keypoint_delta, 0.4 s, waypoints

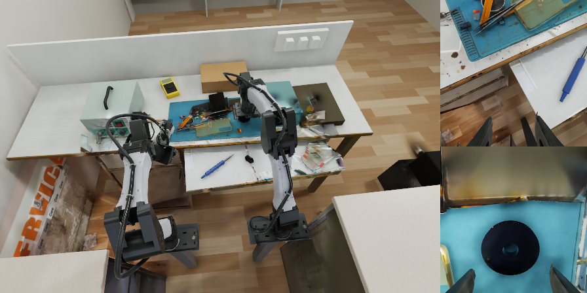R 99 823 699, 0 97 26, 100 -2 9, 72. L -215 747 468, 22 82 53, 93 -1 -37, 41. Camera 910, -2 84 55, 100 2 0

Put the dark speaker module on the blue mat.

R517469433488493493460494534 L500500500504500499496500502
